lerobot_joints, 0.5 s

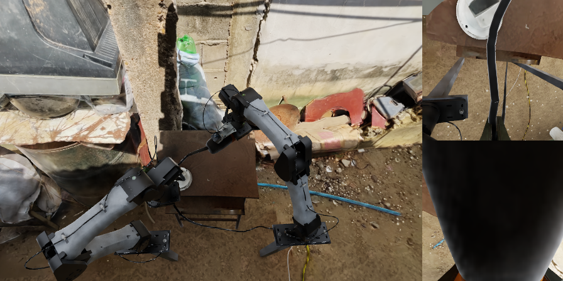R joints 32 127 129 -85 0 -92, 384 -73 168, 11 6 -99, 83 55 13, 57. L joints -49 59 61 -79 2 -55, 114 168 188, 13 -19 -97, 8 -98 21, 7. Camera -135 32 983, 51 -1 -86, -5 -100 -2
{"right_j1.pos": 31.6, "right_j2.pos": 126.7, "right_j3.pos": 128.6, "right_j4.pos": -84.7, "right_j5.pos": 0.2, "right_j6.pos": -91.8, "right_grip.pos": 62, "left_j1.pos": -49.4, "left_j2.pos": 59.0, "left_j3.pos": 61.2, "left_j4.pos": -78.9, "left_j5.pos": 1.6, "left_j6.pos": -55.0, "left_grip.pos": 7}

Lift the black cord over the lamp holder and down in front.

{"right_j1.pos": 38.2, "right_j2.pos": 128.8, "right_j3.pos": 125.4, "right_j4.pos": -84.4, "right_j5.pos": 1.1, "right_j6.pos": -110.9, "right_grip.pos": 18, "left_j1.pos": -97.7, "left_j2.pos": 65.7, "left_j3.pos": 53.4, "left_j4.pos": -70.8, "left_j5.pos": -11.2, "left_j6.pos": -99.9, "left_grip.pos": 0}
